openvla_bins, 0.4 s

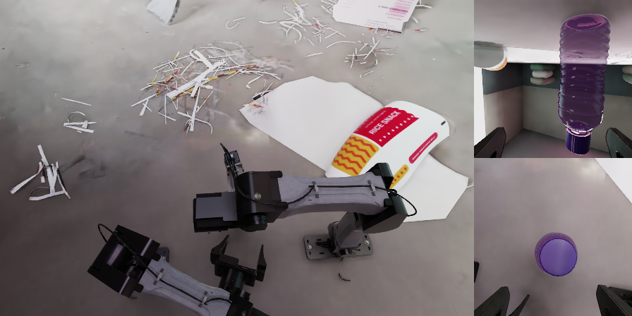R 6 97 679, -9 -2 100, 96 -25 9, 83. L 18 229 746, 28 -63 73, -96 -22 17, 92. Camera 898, -2 -49 -87

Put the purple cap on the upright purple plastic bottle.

128 128 128 128 129 128 229 128 128 128 128 129 129 255
